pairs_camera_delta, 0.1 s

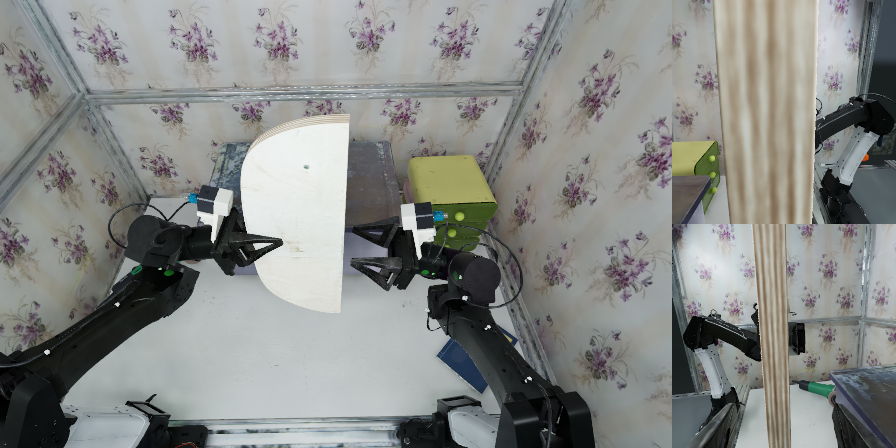R 40 37 597, -97 -20 -11, 7 -72 69, 67. L -98 21 585, 98 -8 -20, -7 74 -67, 20. Camera 887, 0 -65 -76

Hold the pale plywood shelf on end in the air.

R: position x=-35 y=-8 z=+4 rotation rx=+0.1 ry=+1.8 rz=+1.6 grip=-1 | L: grip=-20
